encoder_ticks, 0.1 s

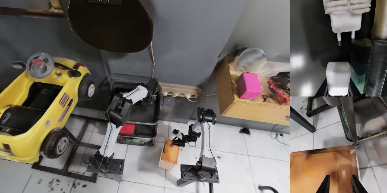R joints -7 174 73 -1 -47 -81, 272 -176 -280, -4 75 -66, 92 -22 -31, 34. L joints -28 130 101 -46 -6 -112, 451 58 33, 29 -3 -96, 95 -8 29, 30. Camera -163 36 992, 56 4 -83, 8 -100 1
1969,4028,2879,2041,1509,1125,34,1732,3525,3199,1526,1977,772,30

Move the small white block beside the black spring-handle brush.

1960,4022,2896,2073,1488,1097,34,1735,3541,3202,1549,1962,767,19
